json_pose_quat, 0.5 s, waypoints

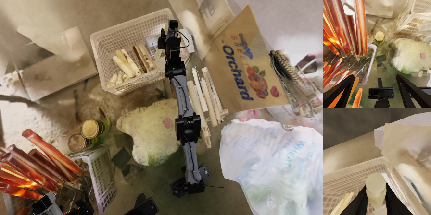R 696 -445 316, 88 -35 -32, -43 -88 -20, 34. L 271 201 517, 46 -1 -89, -1 -100 1, 92. Camera 345 -199 1118, 6 -4 -100, -53 -85 0
{"right": {"position": [0.696, -0.445, 0.316], "rotation": [0.048, 0.777, -0.240, 0.580], "gripper": 0.034}, "left": {"position": [0.271, 0.201, 0.517], "rotation": [0.005, 0.971, -0.004, 0.238], "gripper": 0.092}}

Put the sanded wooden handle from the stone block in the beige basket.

{"right": {"position": [0.697, -0.446, 0.295], "rotation": [0.031, 0.785, -0.235, 0.573], "gripper": 0.000}}
